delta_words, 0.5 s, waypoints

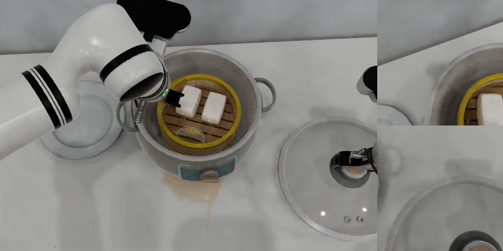R 289 652 243, 4 97 25, 100 -1 -10, 48. L -50 628 364, 6 92 39, 96 7 -29, 19. Camera 796, 0 90 44, 100 0 0

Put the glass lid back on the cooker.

R left 25 up 83 away 16 tipaway 1 tipleft 1 close 45 L left 48 up 48 near 34 tipnear 1 tipright 4 close 1
